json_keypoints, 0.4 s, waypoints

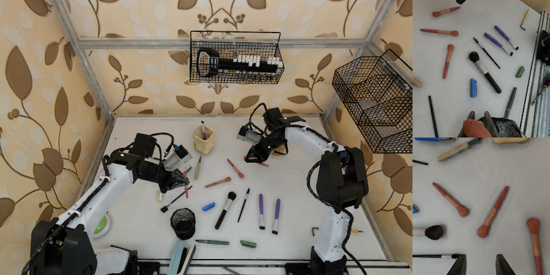R 393 -117 118, 7 53 -85, 85 -47 -23, 30. L 240 124 193, 11 -77 -63, -87 -38 31, 11. Camera -141 44 857, 66 1 -75, 1 -100 -1
{"right": {"points": [384.7, -180.1, 219.9, 371.2, -104.9, 124.0, 414.1, -128.5, 112.6]}, "left": {"points": [227.0, 216.3, 268.9, 226.9, 118.1, 198.2, 253.9, 129.9, 188.6]}}

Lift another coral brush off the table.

{"right": {"points": [420.6, -185.3, 201.8, 408.5, -176.9, 80.1, 453.7, -197.8, 84.5]}, "left": {"points": [122.8, 265.0, 276.9, 129.4, 177.5, 194.4, 148.7, 182.4, 193.1]}}
